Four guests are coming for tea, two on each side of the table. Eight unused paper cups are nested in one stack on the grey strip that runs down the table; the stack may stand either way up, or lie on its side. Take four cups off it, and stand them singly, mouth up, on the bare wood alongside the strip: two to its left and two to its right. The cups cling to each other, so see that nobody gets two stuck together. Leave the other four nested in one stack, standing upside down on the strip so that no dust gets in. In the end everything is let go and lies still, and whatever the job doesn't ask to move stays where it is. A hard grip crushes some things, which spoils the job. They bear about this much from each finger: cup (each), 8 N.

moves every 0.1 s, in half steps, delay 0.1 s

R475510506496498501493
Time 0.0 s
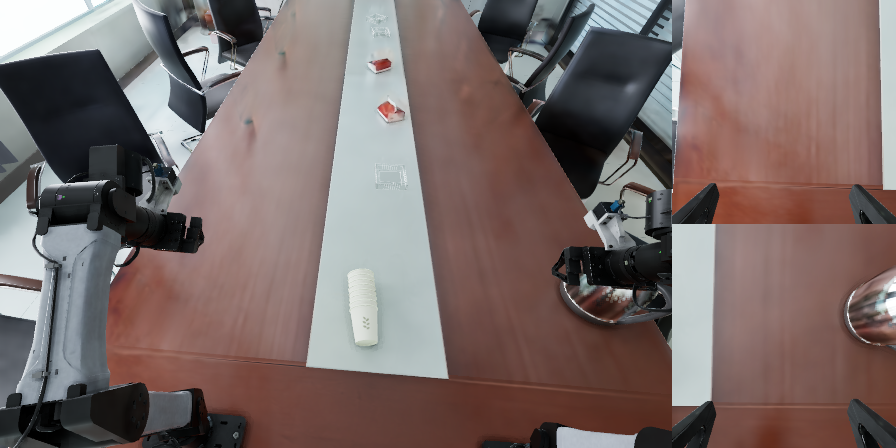C549 R622635336503589545600500492094 L424630354502587550600502492095

R449518511495498503493
R426528518491496506500
R421532521491500506500
R424532525491504506500
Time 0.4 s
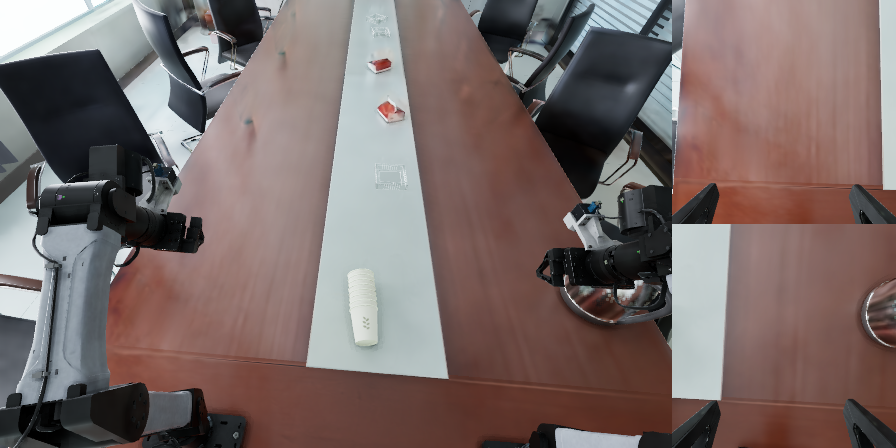C549 R612639338498591541600503498089 L424630354502587550600502492095

R451522521495506503500
R453520520497508503500
R447522522497506503500
R426528524495502503500
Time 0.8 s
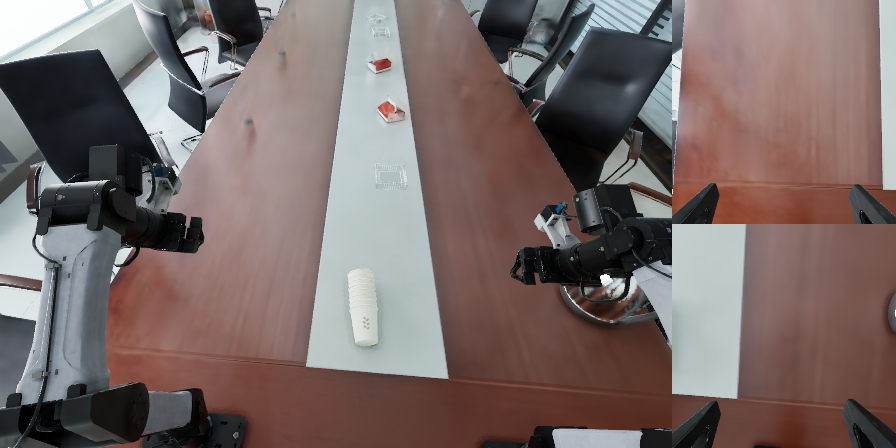C549 R602642340496593537600504499089 L424630354502587550600502492095

R445522522495504503500
R446522524495506503500
R442522525495506503500
R424524527495502505500
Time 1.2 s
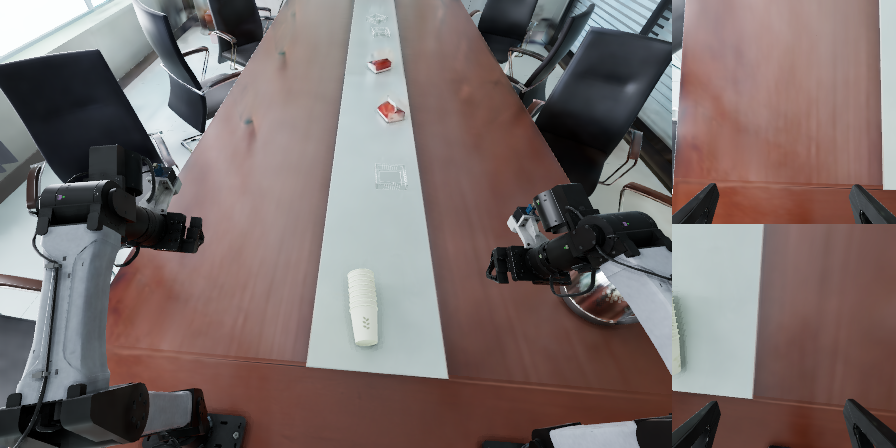C549 R590648342494595531600506501089 L424630354502587550600502492095

R444516523
R444510525501504504500
R437508528501504506500
R419516530497502507500
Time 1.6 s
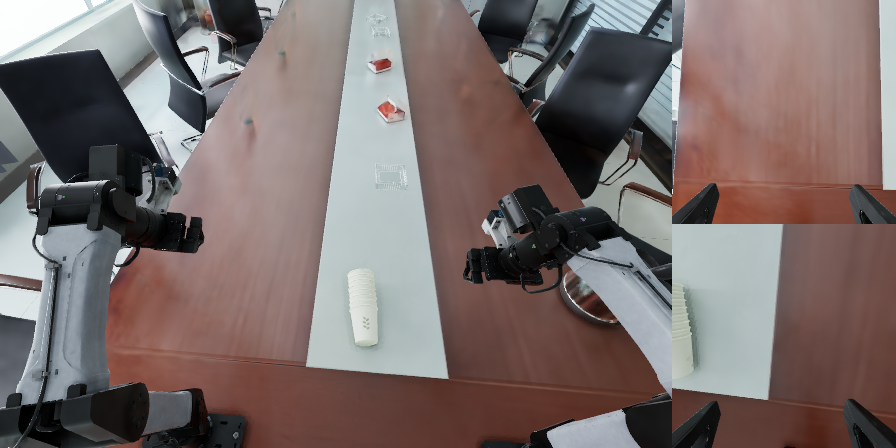C549 R582652344492596527600508501089 L424630354502587550600502492095

R439510528
R438508526499502506500
R432506527500502508500
R414510529498500509500
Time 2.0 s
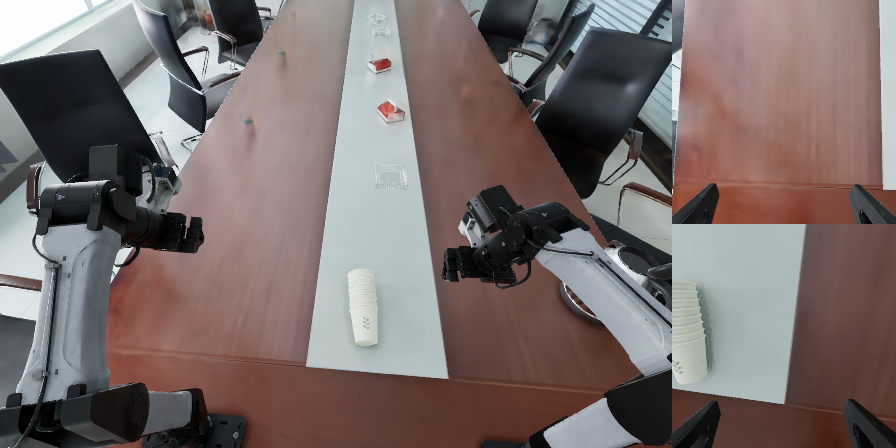C549 R572656347491597523600509502089 L424630354502587550600502492095

R433510523497500507500
R433514521497500507500
R429512522498500509500
R411514526496498511500
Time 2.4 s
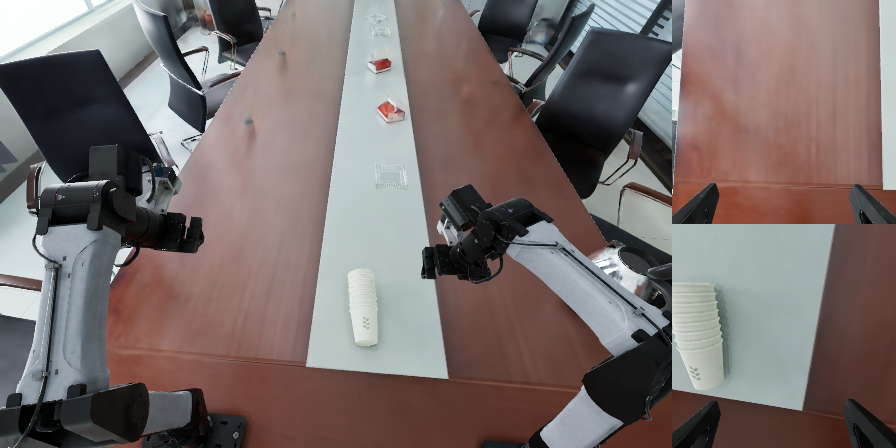C549 R562660350489597520599510503089 L424630354502587550600502492095

R429512522498500509500
R431514519496500509500
R426514518494500510500
R411516524494498510500
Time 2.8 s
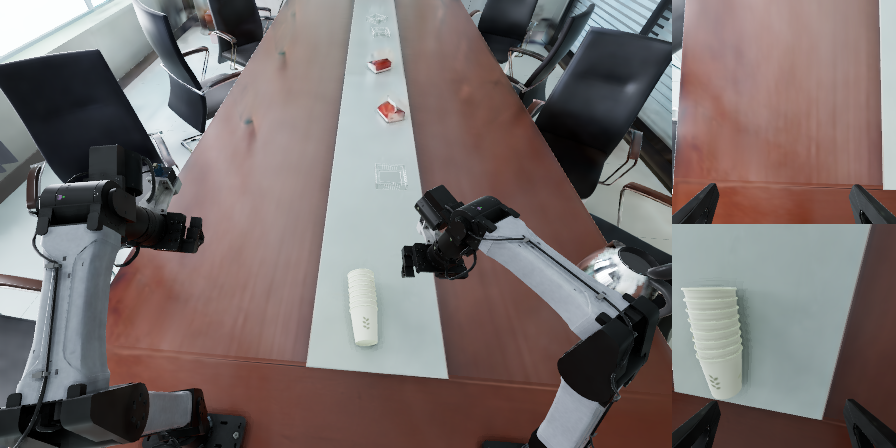C549 R551663353486597517599513504089 L424630354502587550600502492095

R429516511493498508500
R439520503491498506500
R447516499493500506500
R444512504493500506500
